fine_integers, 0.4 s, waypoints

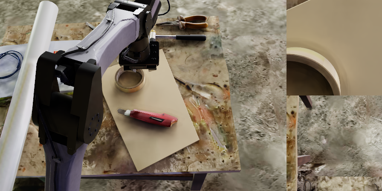R 275 -273 313, 48 -1 -88, 1 -100 1, 92. L 461 87 65, 19 1 -98, 1 -100 0, 40. Camera -19 13 720, 51 9 -86, 4 -100 -8
27543,-27308,31326,30339,209,7755,9200,46135,8736,6549,-31228,-118,-2998,3996

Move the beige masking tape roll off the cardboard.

27541,-27307,31330,30339,208,7756,9200,45368,8797,1245,-31250,-51,-2503,4030
